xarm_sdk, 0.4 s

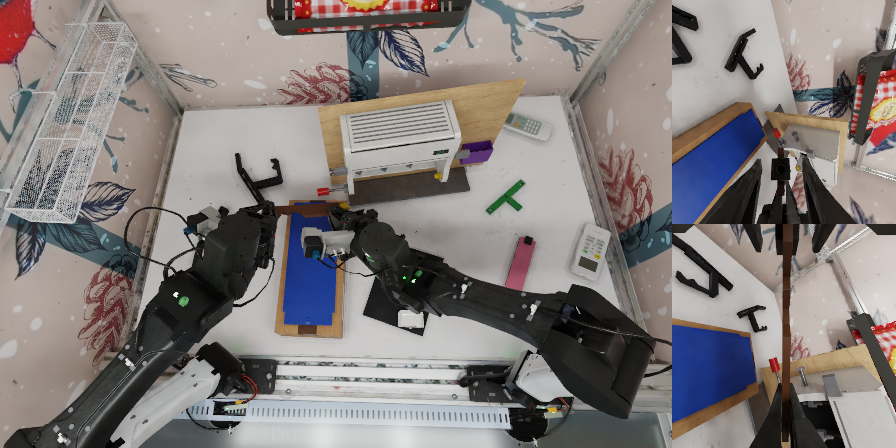R 310 74 190, 74 63 -26, 50 -24 83, 6. L 279 191 243, 84 -10 -53, 49 -25 83, 41. Camera 0 5 853, 39 8 -92, 3 -100 -8
right.set_servo_cartesian([309.6, 73.9, 190.0, 107.2, -29.3, 121.8])
right.set_gripper_position(53)
left.set_servo_cartesian([279.2, 191.2, 242.6, 122.3, -9.4, 77.4])
left.set_gripper_position(370)

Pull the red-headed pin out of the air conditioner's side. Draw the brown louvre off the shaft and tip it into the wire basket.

right.set_servo_cartesian([309.5, 73.8, 189.6, 107.2, -29.3, 121.7])
right.set_gripper_position(0)
left.set_servo_cartesian([279.8, 190.6, 238.9, 122.8, -9.5, 77.1])
left.set_gripper_position(374)
